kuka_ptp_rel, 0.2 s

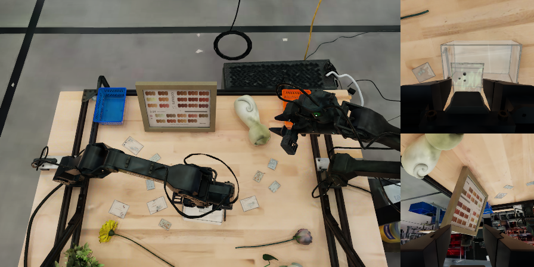R joints -24 47 51 -45 0 1, 109 -225 251, 32 67 -67, -90 43 0, 36. L joints -10 130 117 -66 -2 -94, -105 -16 120, -2 -20 -98, 14 97 -20, 43. Camera -275 -10 1047, 40 2 -91, 1 -100 -1

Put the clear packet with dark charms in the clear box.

R: GRIP(36.1)
L: PTP_REL {A1 -0.27, A2 0.82, A3 -0.27, A4 0.95, A5 0.06, A6 -0.74}
L: GRIP(0.0)
